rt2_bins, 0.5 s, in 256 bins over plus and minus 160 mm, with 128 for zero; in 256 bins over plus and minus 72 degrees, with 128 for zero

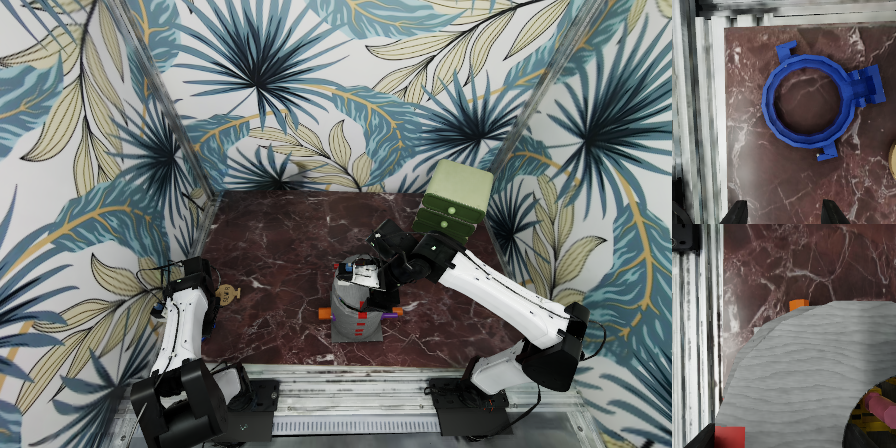R 187 -20 239, 1 45 -89, 100 -4 -1, 67. L 156 419 100, -5 31 -95, 100 -1 -6, 40. Camera -99 68 890, 61 -2 -79, -1 -100 2

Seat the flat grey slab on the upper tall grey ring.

0 128 128 125 128 128 128 180 120 137 109 136 126 138 141
